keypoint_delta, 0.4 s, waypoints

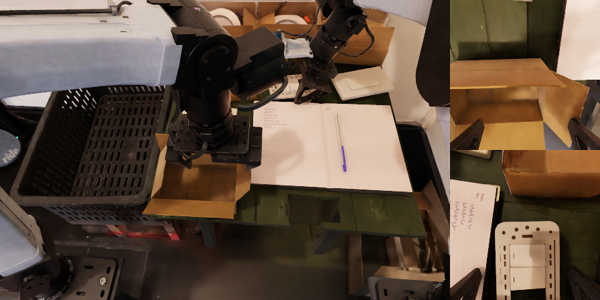R 136 522 506, -41 91 -3, -7 0 100, 95. L -29 450 262, 3 100 0, 100 -3 -9, 94. Camera 552, -3 84 54, 100 4 0

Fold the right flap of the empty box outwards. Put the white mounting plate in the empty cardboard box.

R500500501500500502500500494 L463500502499503497489497495
